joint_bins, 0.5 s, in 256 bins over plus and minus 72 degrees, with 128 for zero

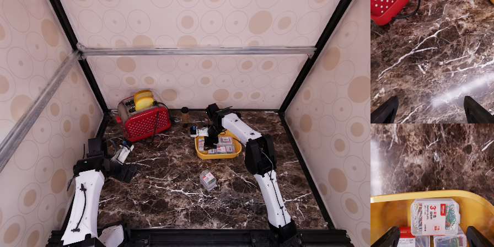R joints 24 142 126 -63 -16 -64, 460 -51 54, 6 32 -94, 100 -2 6, 83. L joints 13 62 53 -58 18 34, 243 306 173, 44 -22 -87, -43 -90 1, 87. Camera -123 64 895, 65 -1 -76, 0 -100 0

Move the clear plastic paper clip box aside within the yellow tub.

130 130 125 134 128 130 223 128 128 128 128 128 128 238
